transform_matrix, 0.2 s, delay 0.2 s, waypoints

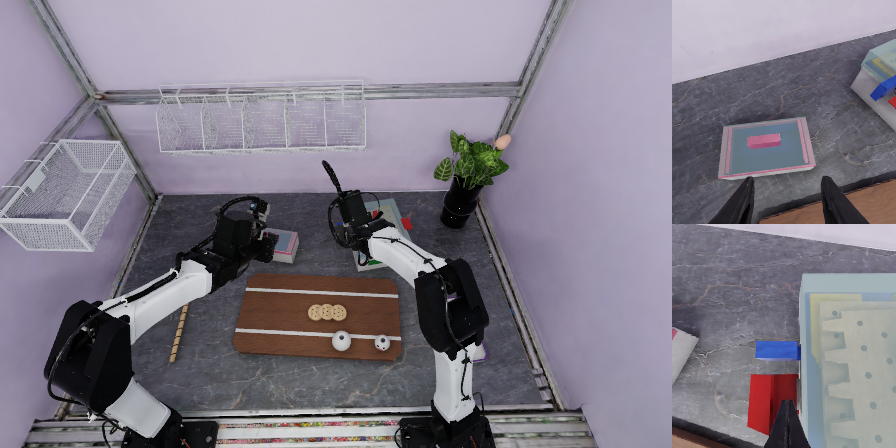R 483 -104 111, 64 13 -76, 19 -98 -1, 0. L 438 114 164, 78 -25 -57, -32 -95 -3, 46. Camera -118 -63 881, 64 -1 -77, -2 -100 -1
right matrix: 0.745 0.193 0.638 0.483 0.141 -0.981 0.132 -0.104 0.651 -0.008 -0.759 0.111; gripper: 0.000
left matrix: 0.536 -0.320 0.781 0.438 -0.205 -0.947 -0.248 0.114 0.819 -0.027 -0.573 0.164; gripper: 0.046

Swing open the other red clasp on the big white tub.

right matrix: 0.755 0.180 0.631 0.480 0.133 -0.984 0.121 -0.106 0.642 -0.007 -0.766 0.126
left matrix: 0.542 -0.325 0.775 0.437 -0.212 -0.945 -0.248 0.115 0.813 -0.030 -0.581 0.164
